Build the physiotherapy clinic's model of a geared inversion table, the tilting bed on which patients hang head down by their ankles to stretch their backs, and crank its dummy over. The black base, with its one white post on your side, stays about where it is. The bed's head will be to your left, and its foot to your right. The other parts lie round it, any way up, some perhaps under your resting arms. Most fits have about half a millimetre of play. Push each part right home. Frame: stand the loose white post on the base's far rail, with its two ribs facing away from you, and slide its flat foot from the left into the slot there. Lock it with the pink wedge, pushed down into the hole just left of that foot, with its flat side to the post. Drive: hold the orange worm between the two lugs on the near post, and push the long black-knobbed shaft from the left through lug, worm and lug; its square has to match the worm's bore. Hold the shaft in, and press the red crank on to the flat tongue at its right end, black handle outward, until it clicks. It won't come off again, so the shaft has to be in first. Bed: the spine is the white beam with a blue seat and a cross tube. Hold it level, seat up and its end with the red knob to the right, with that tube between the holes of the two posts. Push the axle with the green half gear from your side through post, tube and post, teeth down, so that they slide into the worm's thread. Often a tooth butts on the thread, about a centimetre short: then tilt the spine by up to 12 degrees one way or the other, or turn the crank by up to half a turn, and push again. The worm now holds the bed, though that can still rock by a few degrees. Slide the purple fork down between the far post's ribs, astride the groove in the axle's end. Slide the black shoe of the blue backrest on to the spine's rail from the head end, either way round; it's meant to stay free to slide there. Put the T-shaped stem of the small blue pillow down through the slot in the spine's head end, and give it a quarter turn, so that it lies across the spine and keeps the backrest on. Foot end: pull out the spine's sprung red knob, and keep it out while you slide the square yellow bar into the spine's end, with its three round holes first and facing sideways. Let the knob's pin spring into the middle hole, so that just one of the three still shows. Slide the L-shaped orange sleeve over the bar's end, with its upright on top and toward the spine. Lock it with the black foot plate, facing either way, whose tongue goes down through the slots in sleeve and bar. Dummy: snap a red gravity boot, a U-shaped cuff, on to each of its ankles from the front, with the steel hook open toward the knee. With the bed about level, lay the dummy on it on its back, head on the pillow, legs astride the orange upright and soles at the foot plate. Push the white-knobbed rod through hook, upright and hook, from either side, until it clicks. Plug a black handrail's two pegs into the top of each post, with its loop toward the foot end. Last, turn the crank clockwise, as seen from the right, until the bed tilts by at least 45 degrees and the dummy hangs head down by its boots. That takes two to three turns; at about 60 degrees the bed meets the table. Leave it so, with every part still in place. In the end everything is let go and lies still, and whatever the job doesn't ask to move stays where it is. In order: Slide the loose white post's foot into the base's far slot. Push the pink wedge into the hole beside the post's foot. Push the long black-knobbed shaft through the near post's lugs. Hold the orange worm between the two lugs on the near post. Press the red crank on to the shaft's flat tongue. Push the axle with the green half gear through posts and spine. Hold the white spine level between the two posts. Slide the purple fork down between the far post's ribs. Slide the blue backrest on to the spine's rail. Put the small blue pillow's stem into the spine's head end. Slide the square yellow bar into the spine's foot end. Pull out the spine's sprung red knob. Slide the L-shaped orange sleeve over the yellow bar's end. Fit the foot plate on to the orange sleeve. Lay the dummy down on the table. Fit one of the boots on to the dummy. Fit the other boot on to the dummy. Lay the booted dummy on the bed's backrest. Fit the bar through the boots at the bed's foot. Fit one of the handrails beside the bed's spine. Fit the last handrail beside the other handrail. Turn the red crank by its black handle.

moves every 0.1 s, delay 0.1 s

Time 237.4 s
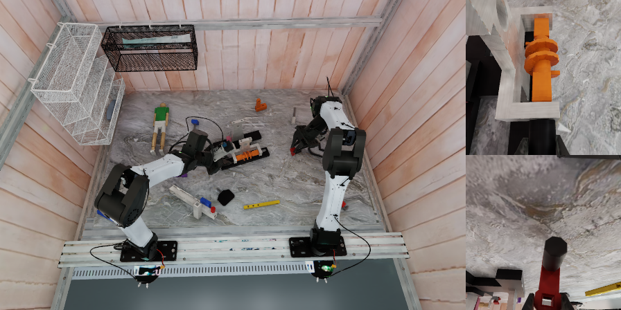C561 R560730378455587480542501409020 L492724362572564526531504405020

R449476500506504503490
R441482499507505504490
R443485501509506505490
R457486507509508505490
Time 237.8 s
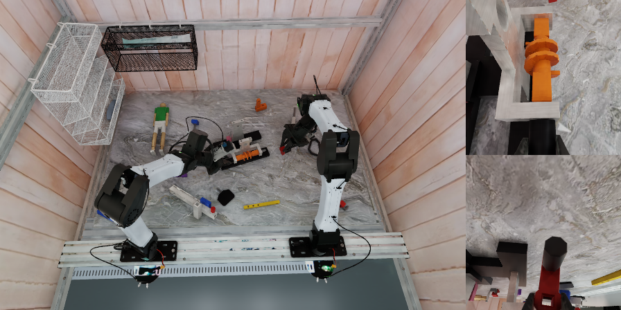C561 R545725375455587480544502410020 L492724362572564526531504405020

R466486509509508505490
R484491509507507503490
R497496507504505501490
R501496506504503501490
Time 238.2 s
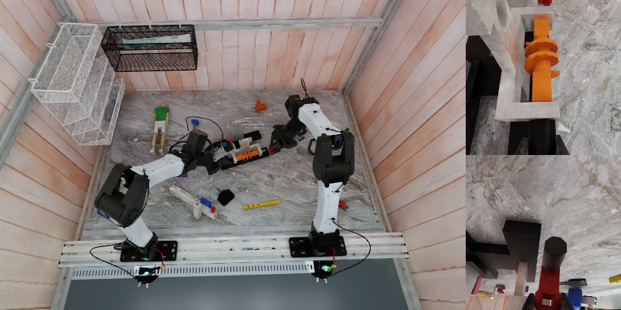C561 R536725375453587484540505409020 L492724362572564526531504405020

R502495505504503501490
R502495505504502501490
R502494505504502501490
R502493506504502501490
